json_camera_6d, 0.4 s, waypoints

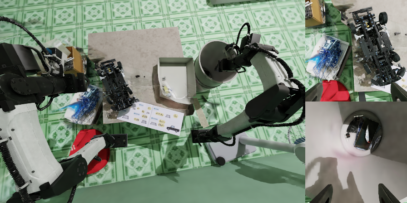R 430 -207 692, -5 -2 100, 100 -6 5, 63. L -317 -81 454, -3 -26 97, 100 -6 1, 94. Camera 962, 1 -20 -98
{"right": {"position": [0.430, -0.207, 0.692], "rotation": [-0.061, -0.998, -0.022, 0.997, -0.062, 0.045], "gripper": 0.063}, "left": {"position": [-0.317, -0.081, 0.454], "rotation": [-0.051, -0.964, -0.259, 0.998, -0.056, 0.011], "gripper": 0.094}}

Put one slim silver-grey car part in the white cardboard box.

{"right": {"position": [0.451, -0.221, 0.765], "rotation": [-0.076, -0.997, 0.012, 0.997, -0.076, 0.010], "gripper": 0.048}, "left": {"position": [-0.317, -0.081, 0.454], "rotation": [-0.051, -0.964, -0.259, 0.998, -0.056, 0.011], "gripper": 0.094}}
